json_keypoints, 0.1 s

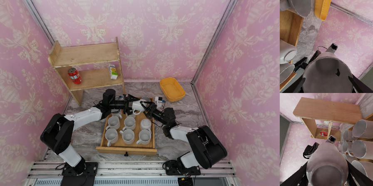R 316 -67 226, 58 81 4, 12 -4 -99, 73. L 322 -36 227, 14 -97 -20, 40 -13 90, 74. Camera -125 -55 890, 63 0 -77, 0 -100 -1
{"right": {"points": [246.3, -165.0, 220.8, 310.2, -65.6, 271.7, 321.2, -68.9, 179.5]}, "left": {"points": [305.6, 80.2, 251.6, 340.9, -42.5, 269.7, 302.8, -29.8, 184.4]}}

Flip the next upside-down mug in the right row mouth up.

{"right": {"points": [246.7, -165.8, 221.1, 309.3, -66.0, 282.7, 322.9, -70.0, 169.1]}, "left": {"points": [306.1, 81.1, 251.2, 339.0, -40.8, 263.8, 305.7, -29.8, 189.5]}}
